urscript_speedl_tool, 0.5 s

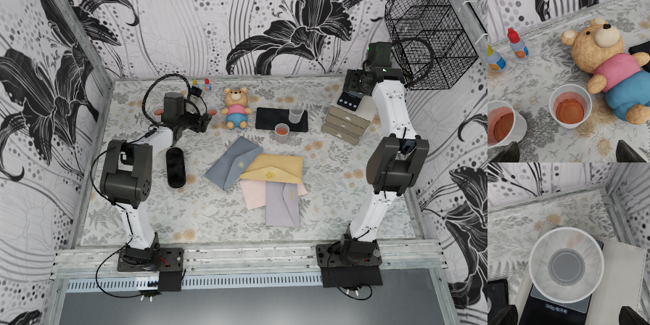R 391 776 694, 16 77 61, 97 -1 -25, 80. L -160 885 658, 39 59 71, 88 -1 -48, 76. Camera 995, 0 89 46, 100 0 0

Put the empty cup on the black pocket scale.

speedl(in_tool([-0.075, -0.036, -0.099, 0.01, 0.00, -0.01]), a=5) # right
rq_move(34) # right
speedl(in_tool([0.000, 0.000, 0.000, 0.00, 0.00, 0.00]), a=5) # left
rq_move(46) # left
